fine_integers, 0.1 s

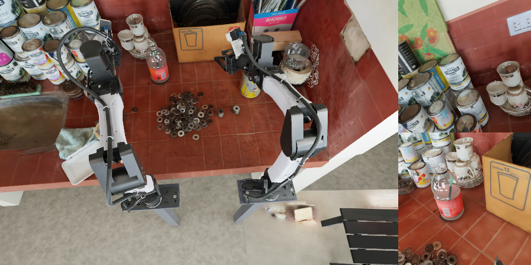R 466 -67 281, 66 70 -28, 70 -70 -11, 43. L 449 341 394, 98 21 -5, 17 -90 -39, 3. Camera -198 44 902, 47 -1 -88, -5 -100 -2
46603,-6723,28136,-20217,-7416,-14520,4321,44885,34125,39361,-20098,1959,-18258,303

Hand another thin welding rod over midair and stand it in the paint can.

44440,-3672,31007,-18858,-8064,-14639,4402,43803,32726,41729,-20709,2444,-19315,0
